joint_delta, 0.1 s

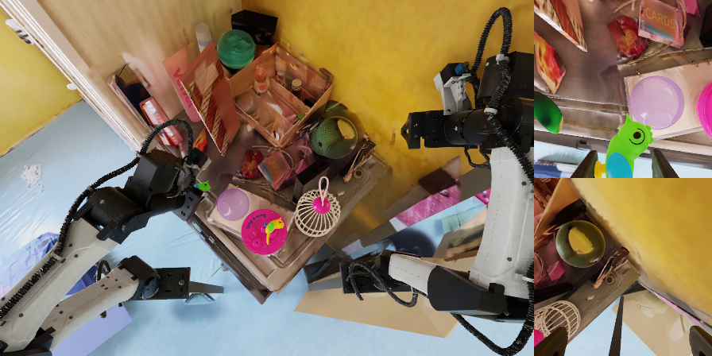R joints -12 76 98 -84 -7 -12, 272 -346 314, 49 3 -87, 4 -100 -1, 94. L joints -35 56 51 -53 2 2, 200 159 177, 42 -35 -84, -62 -79 2, 40. Camera -35 -1 849, 36 -1 -93, -3 -100 0

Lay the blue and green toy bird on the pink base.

L381509520505401374494
